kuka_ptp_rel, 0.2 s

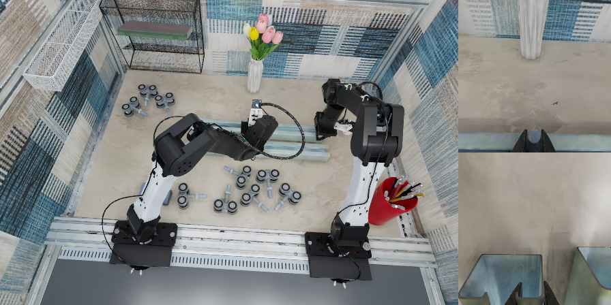R joints 2 123 92 -59 0 92, 405 -291 30, -1 0 -100, -100 1 1, 17. L joints -51 123 72 21 -44 -25, 429 -37 91, 92 -4 -38, -2 -100 6, 11. Camera -191 41 877, 51 1 -86, 6 -100 2

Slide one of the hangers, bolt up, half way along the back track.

R: GRIP(6.4)
L: PTP_REL {A1 -0.06, A2 -0.13, A3 -0.05, A4 -0.04, A5 -0.11, A6 0.21}
L: GRIP(0.0)
